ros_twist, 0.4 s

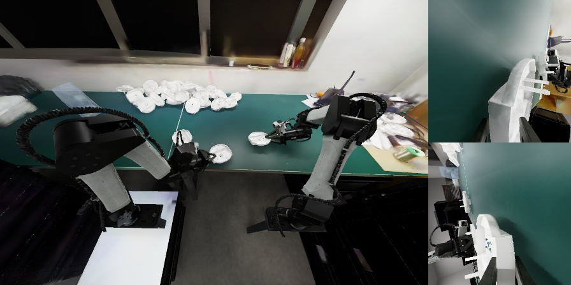R 387 -300 31, 14 89 -43, -4 -43 -90, 19. L 252 7 26, 53 -71 -46, 20 -43 88, 31. Camera -71 -4 557, 62 1 -78, 2 -100 0

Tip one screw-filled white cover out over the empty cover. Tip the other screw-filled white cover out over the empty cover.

right_twist: {linear: {x: -0.021, y: 0.105, z: 0.037}, angular: {x: -0.08, y: 0.59, z: 0.05}}
right_gripper: {position: 0.015}
left_twist: {linear: {x: -0.017, y: 0.021, z: 0.016}, angular: {x: 0.00, y: 0.00, z: 0.02}}
left_gripper: {position: 0.032}
